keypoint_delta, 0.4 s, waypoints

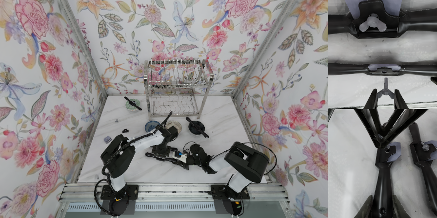R 73 874 283, -84 53 15, 16 -2 99, 26. L -11 837 295, -3 99 -13, 97 0 -23, 24. Camera 887, 1 78 63, 100 -1 0

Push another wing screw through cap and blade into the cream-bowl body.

R500501500506501527498502476 L497507500488500503512500498
